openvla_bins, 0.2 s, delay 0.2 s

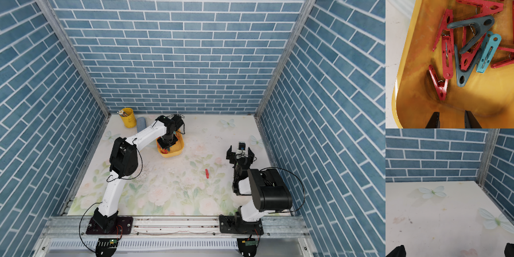R 265 113 890, 22 -65 73, 97 9 -20, 92. L -153 109 950, -15 52 84, 80 -44 41, 25. Camera 879, 1 -64 -77

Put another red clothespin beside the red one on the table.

128 128 128 128 128 128 255 128 128 129 128 128 128 72
